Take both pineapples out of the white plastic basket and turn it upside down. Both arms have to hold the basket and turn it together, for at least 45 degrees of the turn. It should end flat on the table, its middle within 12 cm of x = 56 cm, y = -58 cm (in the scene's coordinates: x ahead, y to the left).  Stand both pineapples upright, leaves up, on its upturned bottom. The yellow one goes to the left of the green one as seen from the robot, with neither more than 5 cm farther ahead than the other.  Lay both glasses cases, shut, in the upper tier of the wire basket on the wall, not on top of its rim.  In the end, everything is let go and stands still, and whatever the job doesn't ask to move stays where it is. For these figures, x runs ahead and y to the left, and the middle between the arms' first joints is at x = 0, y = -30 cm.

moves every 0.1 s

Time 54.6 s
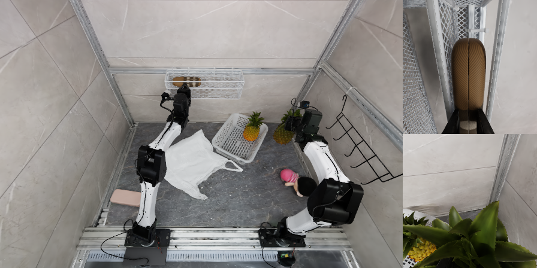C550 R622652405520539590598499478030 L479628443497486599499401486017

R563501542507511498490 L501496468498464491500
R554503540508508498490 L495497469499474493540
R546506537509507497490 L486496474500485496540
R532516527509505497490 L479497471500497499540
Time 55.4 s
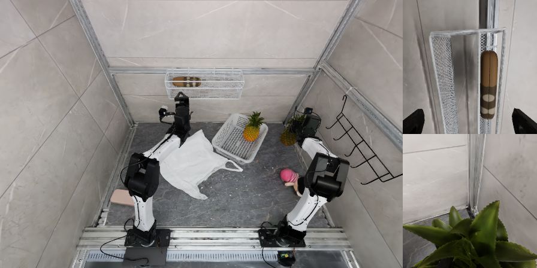C550 R644677419531540586594499467030 L472638424486497599503400498092

R503529506508500497490 L468508456485511508500
R503514506509500497490 L465526457475506510500
R503503506510500497490 L462542458467501512500
R503499504509500497490 L461554453462498512500
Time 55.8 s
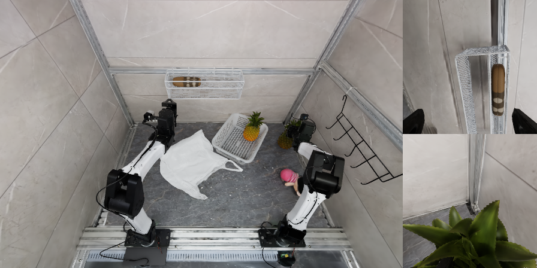C550 R644685419531538587594499466030 L458642411489516598511402518092

R502501503507500498490 L459562447459496513500
R502501502505501499490 L459564439459496512500
R502501501504501499490 L460562433459495511500
R501501501503501499490 L462557426461495509500
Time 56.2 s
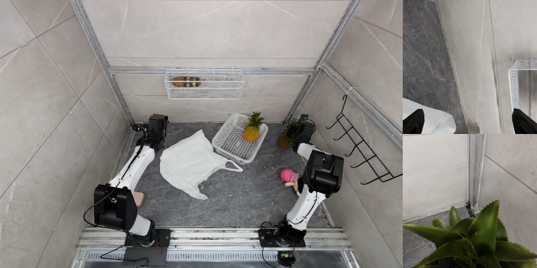C550 R644685420532536588594499466030 L445658395481549585519417552092

R501501501503500499490 L465553422462496509500
R501501501503500499490 L468550417462496508500
R500501501503500500490 L470548415463496507500
L473545412464496506500
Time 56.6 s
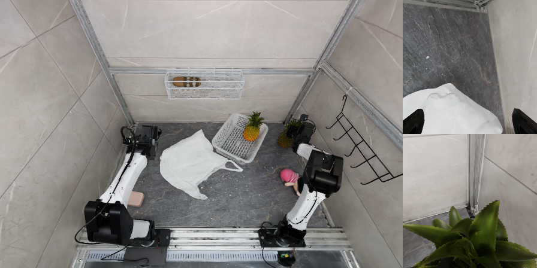C550 R644685420532534588594499466030 L434671373474573563520440577092

L475543409464496505500
L479537407464496504500
L481534405464497503500
L483533407466497503500
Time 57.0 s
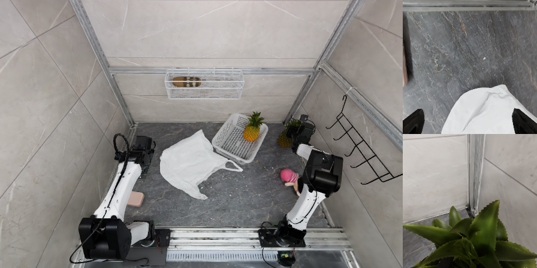C550 R644685420532533589594499466030 L427682349469588537517467593092

L485533409467497502500
L487535422471498502500
L487536434475499502500
L487539452481500501500
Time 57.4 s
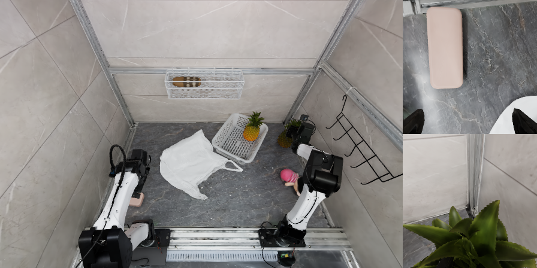C550 R644685420532533589594500466030 L423692330468594515514489598092

L486540467487500501500
L487536482492501502500
L489531494497502502500
L491521500499502502500
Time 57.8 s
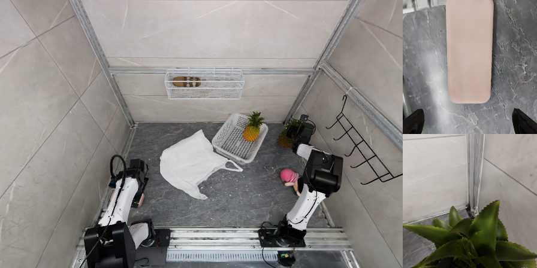C550 R644685420532533589594500466030 L420707321469595505514500599092

L492516501
L495508500
L497504498
L498502496
